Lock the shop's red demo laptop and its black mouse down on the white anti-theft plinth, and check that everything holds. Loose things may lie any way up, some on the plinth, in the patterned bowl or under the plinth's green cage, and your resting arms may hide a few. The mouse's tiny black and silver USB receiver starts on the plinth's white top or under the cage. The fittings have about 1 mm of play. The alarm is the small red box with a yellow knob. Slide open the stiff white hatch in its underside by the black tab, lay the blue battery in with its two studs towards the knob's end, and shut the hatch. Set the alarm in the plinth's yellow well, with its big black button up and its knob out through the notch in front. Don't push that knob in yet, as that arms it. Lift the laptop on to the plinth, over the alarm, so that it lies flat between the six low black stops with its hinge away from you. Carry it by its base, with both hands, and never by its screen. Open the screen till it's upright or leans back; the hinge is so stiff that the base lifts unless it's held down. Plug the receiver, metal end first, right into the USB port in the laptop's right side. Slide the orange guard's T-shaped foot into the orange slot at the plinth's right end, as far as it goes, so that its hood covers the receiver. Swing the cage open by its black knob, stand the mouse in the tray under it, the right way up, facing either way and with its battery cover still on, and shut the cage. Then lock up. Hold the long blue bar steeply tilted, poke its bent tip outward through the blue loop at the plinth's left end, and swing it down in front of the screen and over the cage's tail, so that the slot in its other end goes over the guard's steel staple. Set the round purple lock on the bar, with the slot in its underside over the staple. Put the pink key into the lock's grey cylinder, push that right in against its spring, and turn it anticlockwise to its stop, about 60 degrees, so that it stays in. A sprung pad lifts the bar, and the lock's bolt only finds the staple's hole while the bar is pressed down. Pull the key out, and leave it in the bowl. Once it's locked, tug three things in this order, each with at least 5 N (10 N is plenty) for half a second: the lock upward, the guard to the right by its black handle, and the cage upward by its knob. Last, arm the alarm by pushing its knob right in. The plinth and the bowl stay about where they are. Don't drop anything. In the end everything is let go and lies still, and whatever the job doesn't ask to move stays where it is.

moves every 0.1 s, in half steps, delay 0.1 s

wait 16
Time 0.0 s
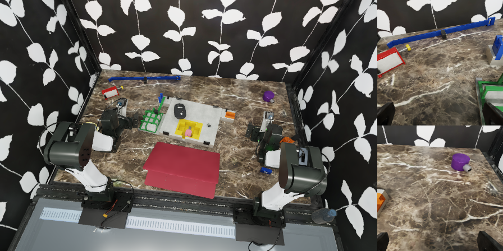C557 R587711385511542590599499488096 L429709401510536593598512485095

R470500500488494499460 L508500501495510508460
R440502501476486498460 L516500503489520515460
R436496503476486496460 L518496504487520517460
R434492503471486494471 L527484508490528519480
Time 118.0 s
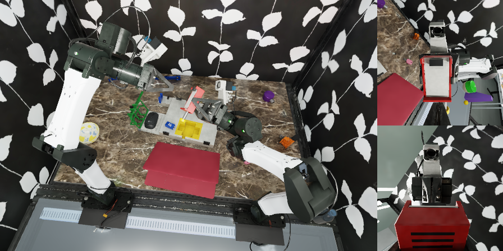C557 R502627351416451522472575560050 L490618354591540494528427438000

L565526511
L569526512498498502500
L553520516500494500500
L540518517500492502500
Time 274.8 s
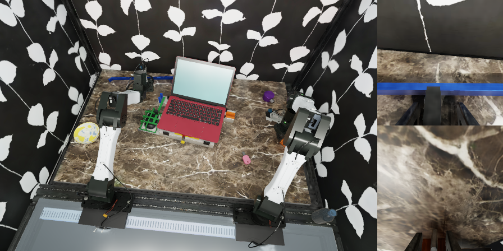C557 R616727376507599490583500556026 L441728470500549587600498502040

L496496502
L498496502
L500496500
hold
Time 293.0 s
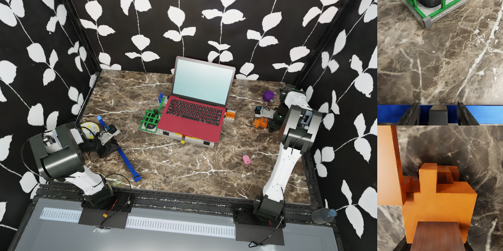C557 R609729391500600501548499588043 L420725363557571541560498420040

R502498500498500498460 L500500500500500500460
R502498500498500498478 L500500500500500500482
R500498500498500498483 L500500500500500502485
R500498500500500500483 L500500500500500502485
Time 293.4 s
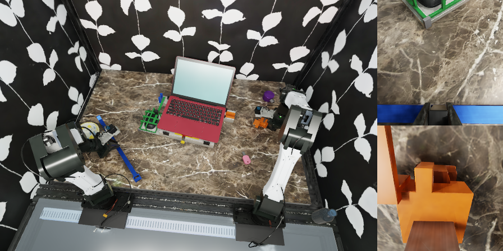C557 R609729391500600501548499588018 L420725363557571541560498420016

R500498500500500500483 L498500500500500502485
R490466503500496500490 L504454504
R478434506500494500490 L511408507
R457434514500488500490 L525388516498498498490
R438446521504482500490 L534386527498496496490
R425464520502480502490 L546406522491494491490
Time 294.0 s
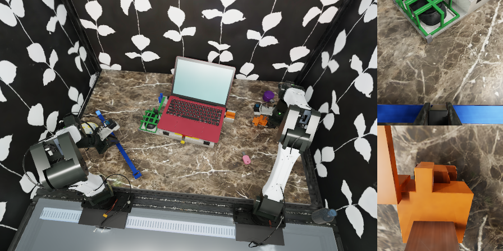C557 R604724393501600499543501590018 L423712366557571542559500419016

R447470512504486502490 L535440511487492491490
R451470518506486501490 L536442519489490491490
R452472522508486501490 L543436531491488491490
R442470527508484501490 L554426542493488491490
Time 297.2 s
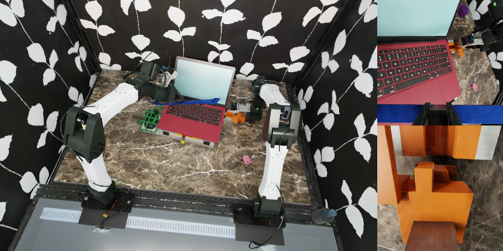C557 R581725399500600500526500597018 L497680398575561525565438457016

L561450563513486483490
L547448554515488485490
L529452554517488485490
L519454555517488485490
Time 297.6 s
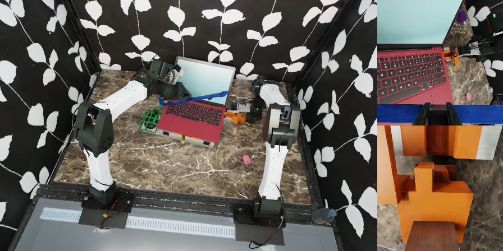C557 R581725399500600500526500597018 L503682402576560525564434462016

L513456555519490486490
L511458555519492486490
L510458553519492486490
L508462553519492486490
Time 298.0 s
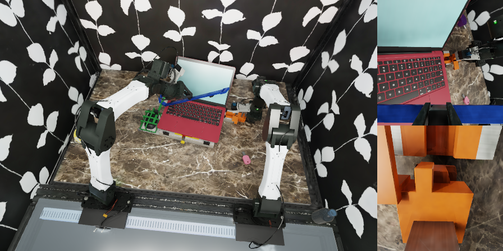C557 R581725399500600500526500597018 L504682404577559526564432466016

L508466553519494488490
L508470553519496488490
L508472548519496490490
L505472542519496490490
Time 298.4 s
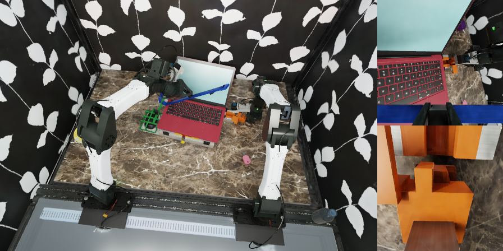C557 R581725399500600500526500597018 L505682406577557527563430467016

L505474540519498492490
L505474540519498492490
L505474538519498492490
L505474538519498492490
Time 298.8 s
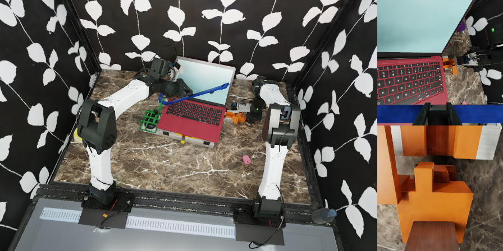C557 R581725399500600500526500597018 L505681406578557527563430467016

L505474536520498494490
L504474530518498495490
L501476516512498497490
L502476506508500497490
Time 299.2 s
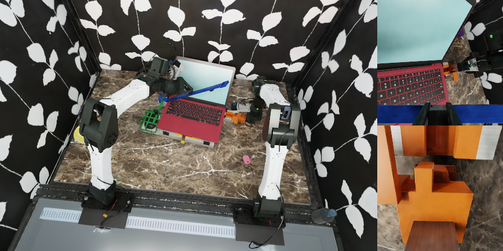C557 R581725399500600500526500597018 L505681411579554531562430464016

L504478502506500500490
L502480500
L502486498
L500494496
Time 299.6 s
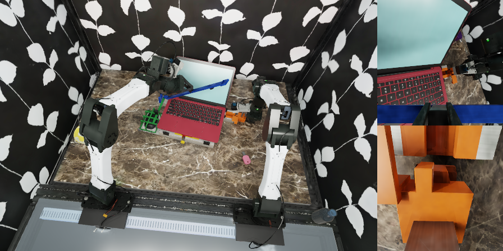C557 R581725399500600500526500597018 L505679412579552532561431462016

L500496494
L500496496
L498496496
L498496496
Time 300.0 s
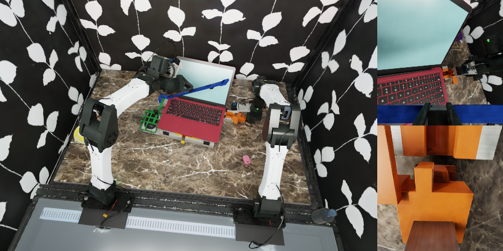C557 R581725399500600500526500597018 L505679412578553533562431462016

L500496494
L500496496
L500496496
L500494496
L500494496
L500494498
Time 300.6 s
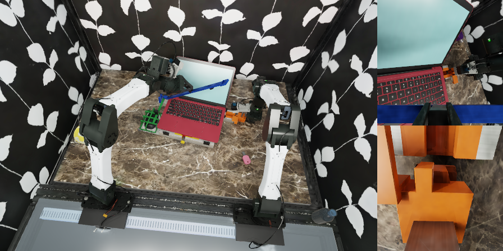C557 R581725399500600500526500597018 L505679412578553532562431462016

R502502504 L500494498
R502502506 L500494498
R502502506 L500494498
R502502506
R502502506
R500502506
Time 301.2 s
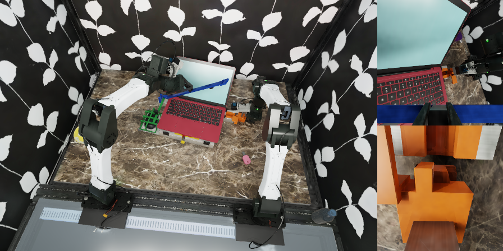C557 R581725399500600500526500597018 L505678411579552533562431462016

R502502506
R500506502
R500510498
R501512494
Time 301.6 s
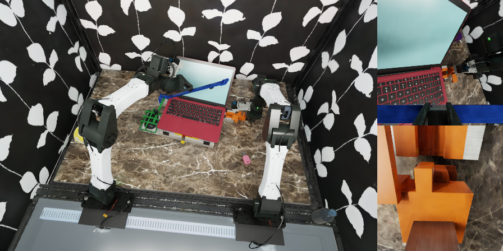C557 R581724400500600502526498597018 L505678411579552533562431462016

R501512494
R500510496
R502508496
R500504498
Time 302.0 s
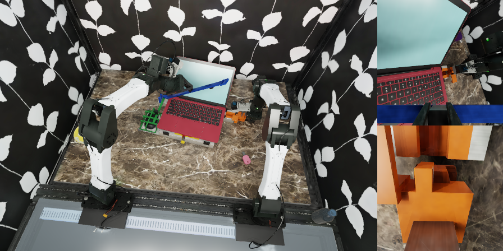C557 R581726400500600500526500597018 L505678411579552533562431462016

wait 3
R496498500502500502490
R492500503
R488500503
R486500503
R482500503
R480500506
R467500509502498504490
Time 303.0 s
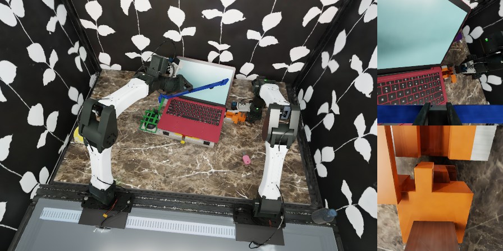C557 R581726400500600500526500597018 L505678411579552533562431462016

R457502512
R449500516
R447500516
R459502511
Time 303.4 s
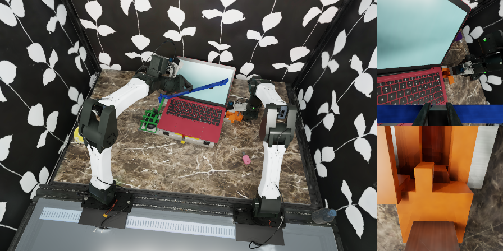C557 R576726401500600501524499597018 L505678411579552533562431462016

R465502509
R468500507
R472500506
R471500508
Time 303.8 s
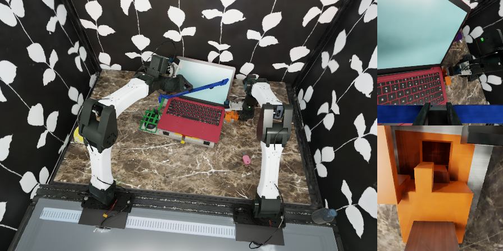C557 R572726402500600501525499597018 L505678411579552533562431462016

R471500508
R471500508
R476500506
R482500505
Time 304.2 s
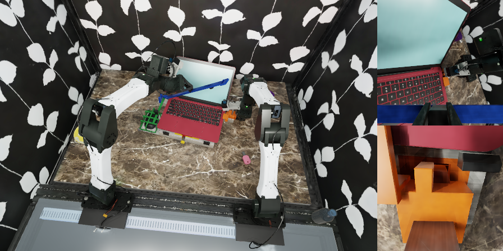C557 R569726403500600501525499597018 L505678411579552533562431462016

R492500503
R500500502
R500500502500502504490
hold
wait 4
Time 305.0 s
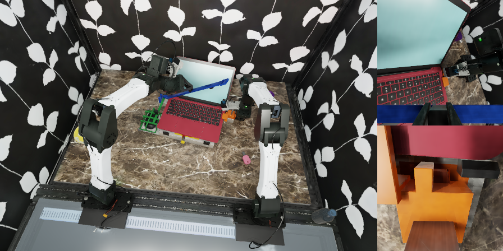C557 R569726403500600500525500597018 L505678411579552533562431462016

hold
hold
hold
hold
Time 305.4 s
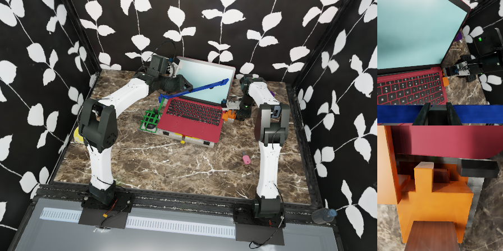C557 R569726403499600500525500597018 L505678411579552533562431462016

R498500502502500500527
R498500502502500500527
R498500502502500500522
hold
hold
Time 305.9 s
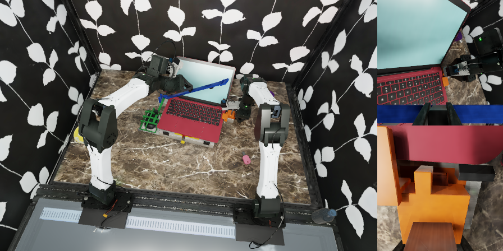C557 R569726403497600501525500597044 L505678411579552533562431462016

hold
R508470499502504498537 L498506500
R512440501502506500537 L496510502502502498490
R514418503504508502519 L496514502
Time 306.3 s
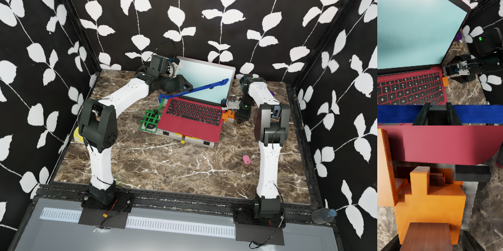C557 R569725404497600501526499597080 L505678411579553533562431462016

R531420513511520507500 L496512502
R547440514513532513500 L498506502
R558454517517540517500
R558456527524544520500
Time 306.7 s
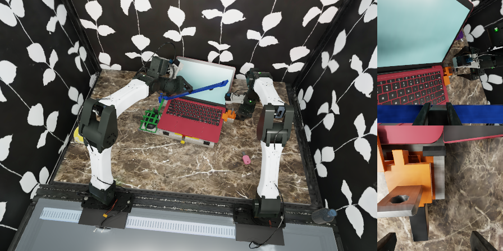C557 R575718407494600506538496592080 L505680411579553532562431462016

R551456536528544520500
R545460540530544522500
R544464545532544521500
R546466544532544521500
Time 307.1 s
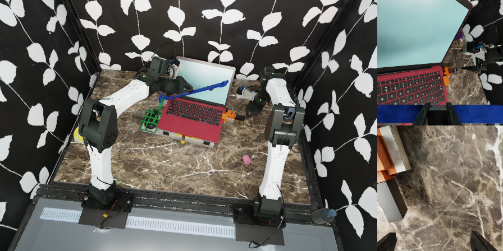C557 R584716410488598518559493581080 L505680411579552532561431461016

R550466548534546521500
R552464550536546521500
R552464552536546521500 L496502502
R553462554538546519500
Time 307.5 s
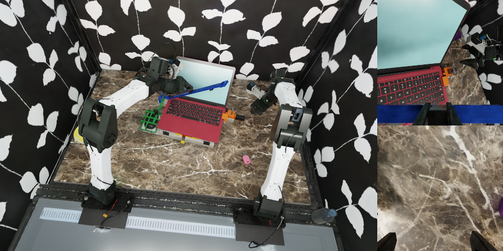C557 R592717415485594531577491563080 L505680411580551532560431460016

R553464556538544519500
R555464556538544519500
R557464558540546519500
R559466557540546519500
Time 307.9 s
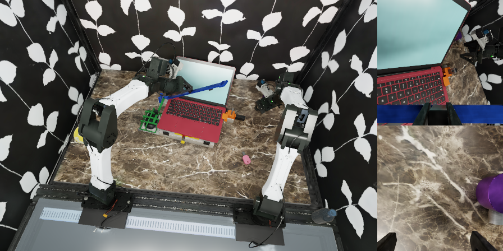C557 R600719420486588545590493543080 L505680411580551532561431461016

R555468554538544517500
R551462554537538515500
R544464549533532511500
R531466538527522508500
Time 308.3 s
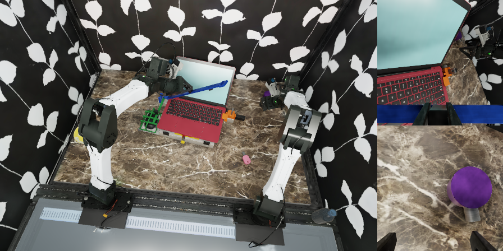C557 R607719426490581558597496523080 L505680411580551532561431461016

R527474530523520506500
R524480526519516506500
R524484522517516507500
R528484522516516505500
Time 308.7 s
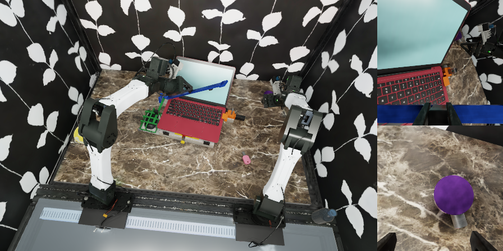C557 R609717429492577563599498514080 L505680411580551532561431461016

R528490520516516505500
R526496518514514505500
R523498516512512503500
R521498514510510501500
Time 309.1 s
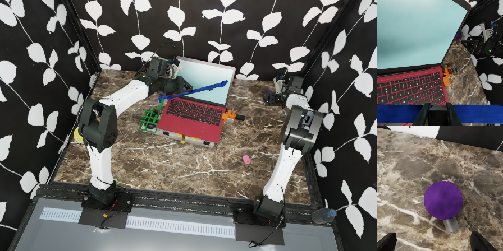C557 R612716431494574567600501508080 L505680411580551532561431461016

R517502511508506499500
R513504509506504500500
R513506507506504498500
R512508505
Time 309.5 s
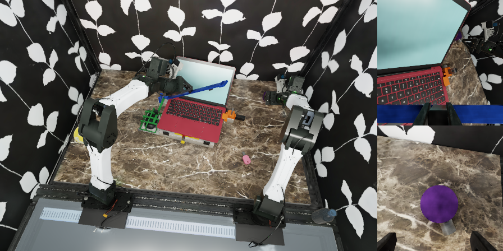C557 R612715431495572569600501506080 L505680411580551532561431461016

R512508505
R510506503
R510504503
R506504501
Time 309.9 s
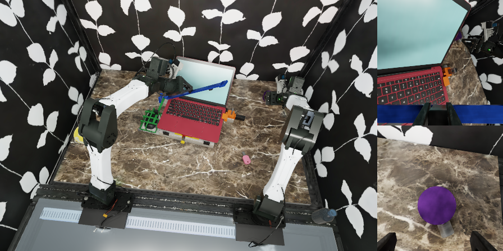C557 R614716432496571570600501505080 L505680411580551532561431461016

R504504500
hold
hold
hold
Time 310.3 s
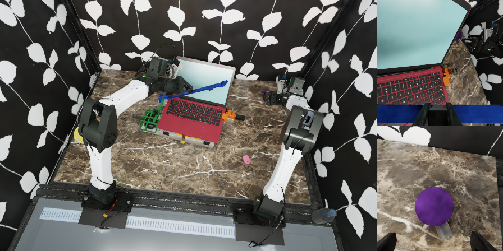C557 R614716432497571571600500505080 L505680411580551532561431461016

hold
L496502502
L490504503502498502490
L488504505
L484502505
L485494509
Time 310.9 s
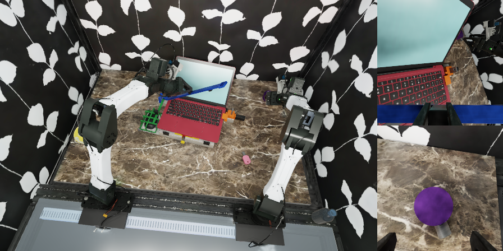C557 R614716432497571571600500505080 L504682411579552532561431461016

L483492507
L484492505
L486492503
L488490497
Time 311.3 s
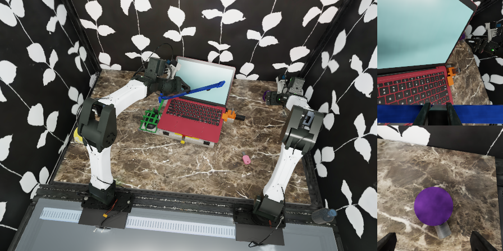C557 R614716432497571571600500505080 L502682412579552533562431461016

L487490493
L489492489
L491490487
L491490487
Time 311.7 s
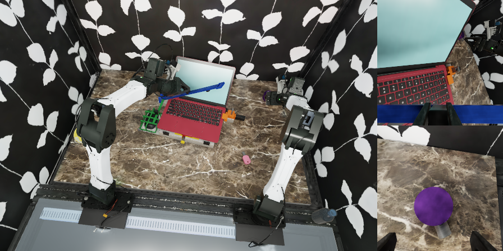C557 R614716432497571571600500505080 L502682411579552532561432460016

L491490487
L493490489
L493490489
L493490493
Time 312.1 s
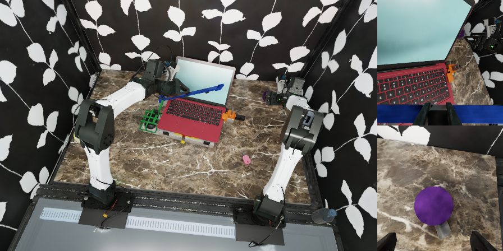C557 R614716432497571570600500505080 L501682410579552532561432459016

L495490492
L496490494
L496490494
L496488494
L496490494
L496490496
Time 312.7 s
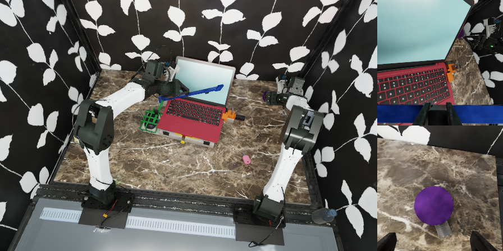C557 R614716432497571570600500505080 L501682409579551533561432459016

L496490496
L496492498
L496498498
L496498498
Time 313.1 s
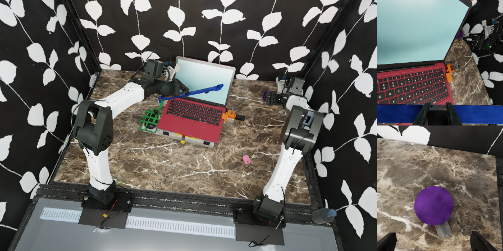C557 R614716432497571570600500505080 L501681409580551533561432459016

hold
hold
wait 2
L498506500
L498512500
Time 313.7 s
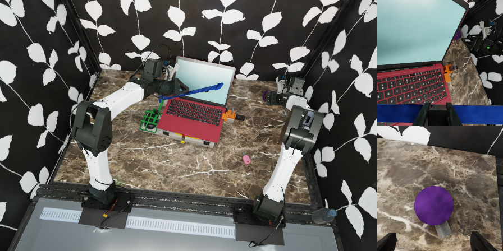C557 R614716432497571570600500505080 L501679409580550534560432459016

L498512500
L500512500
L505512508496496502490
L507510515496490500490
L508510519496486500490
L506510526496482500490
L506510528496480500490
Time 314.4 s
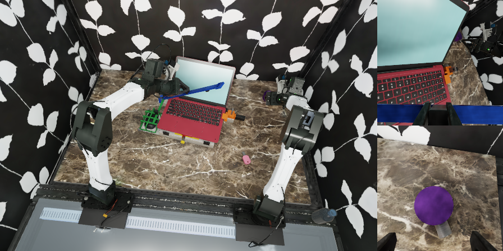C557 R614716432497571570600500505080 L501679409579550536562432460016

L506512530494480500490
L505512532494480500490
L505514534494480500490
L505518534494480500490
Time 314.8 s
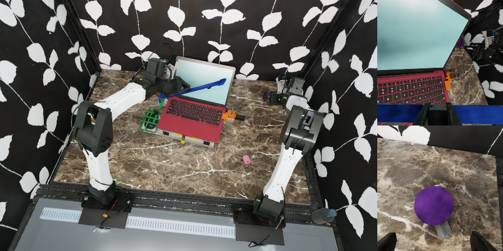C557 R614716432497571570600500505080 L502677412576550542564432464016

L507522534494480500490
L511522533498484500490
L517520533500486500490
L517520535500488498490
